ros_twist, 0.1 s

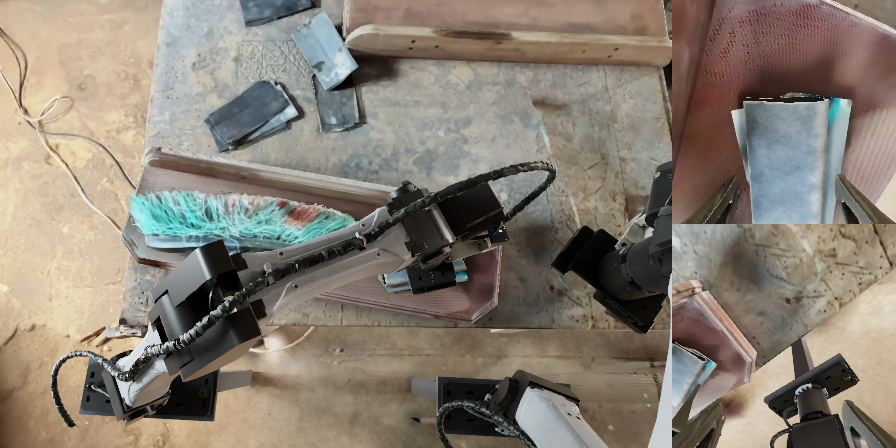R 167 -336 173, 0 0 -100, -62 -78 0, 83. L 218 -149 60, 5 -22 -97, -97 -25 1, 69. Camera 52 -12 808, 28 1 -96, 5 -100 0

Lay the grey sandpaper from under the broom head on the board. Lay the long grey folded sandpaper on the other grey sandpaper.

right_twist: {linear: {x: 0.000, y: 0.000, z: 0.000}, angular: {x: 0.00, y: 0.00, z: 0.00}}
right_gripper: {position: 0.084}
left_twist: {linear: {x: -0.002, y: 0.035, z: 0.106}, angular: {x: 0.02, y: -0.01, z: 0.08}}
left_gripper: {position: 0.069}
